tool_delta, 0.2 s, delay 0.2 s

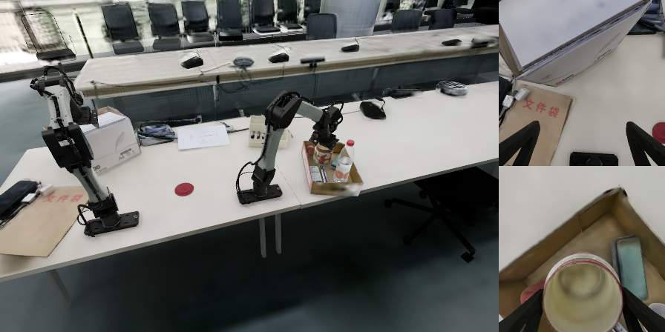R 382 755 1096, 30 89 35, 75 1 -66, 82. L -676 538 923, -14 89 43, 96 1 29, 94. Camera 849, 0 63 78, 100 0 0

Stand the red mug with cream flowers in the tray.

R500500500499500500512 L500500500
